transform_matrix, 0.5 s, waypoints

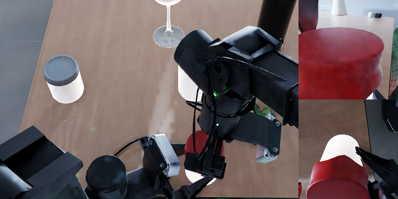R 334 -49 101, 3 10 -99, -97 24 0, 86. L 335 -41 43, 43 -90 -3, -90 -43 -1, 63. Camera -1 5 705, 58 6 -81, 4 -100 -5
right matrix: -0.237 -0.971 0.028 0.334 -0.966 0.238 0.103 -0.049 -0.107 -0.002 -0.994 0.101; gripper: 0.086
left matrix: 0.002 -0.903 0.429 0.335 -0.036 -0.429 -0.902 -0.041 0.999 -0.013 -0.034 0.043; gripper: 0.063

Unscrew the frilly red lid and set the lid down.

right matrix: -0.235 -0.971 0.035 0.335 -0.966 0.237 0.106 -0.048 -0.111 -0.009 -0.994 0.104; gripper: 0.030
left matrix: 0.013 -0.901 0.433 0.335 -0.049 -0.433 -0.900 -0.040 0.999 -0.010 -0.050 0.039; gripper: 0.023
